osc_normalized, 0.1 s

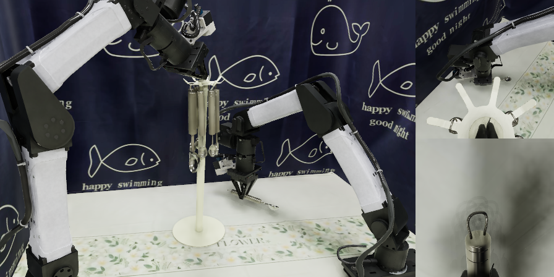R 368 -132 32, 0 2 -100, 63 -78 -2, 15. L 242 24 429, 47 -65 -60, -81 -58 0, 0. Camera -523 178 550, 92 -20 -33, -21 -98 1

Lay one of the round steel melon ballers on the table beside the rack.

[0.000, -0.002, -0.018, 0.000, 0.006, 0.000, 1.00, 0.000, 0.000, 0.000, 0.000, 0.000, 0.000, 1.00]
